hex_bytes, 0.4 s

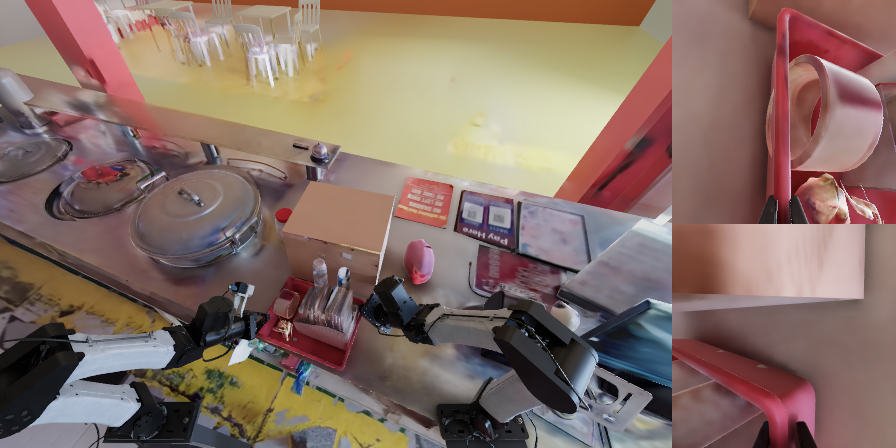R 64 789 378, -52 72 47, 69 67 -27, 15. L -223 783 354, 59 61 53, 81 -49 -33, 7. Camera 836, -2 74 68, 100 2 0

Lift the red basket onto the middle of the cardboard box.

7FD7F9803800800800E3080B7FA7FD8047FE7F3FBA
